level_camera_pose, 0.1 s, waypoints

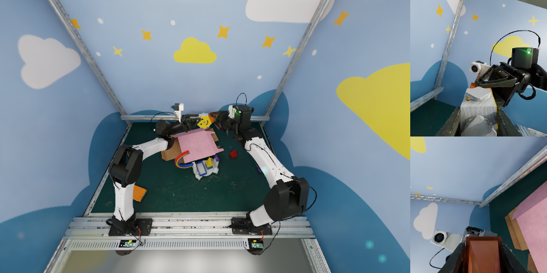R 49 461 507, -69 25 68, 34 94 -1, 37. L -27 460 503, 92 -35 18, 6 -33 -94, 38. Camera 800, 1 78 63, 100 -2 0
R512615377431525568534594499037 L493615376592465518506467406038

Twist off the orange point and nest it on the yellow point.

R512614377423503564528591530031 L493615376592464519507469405000
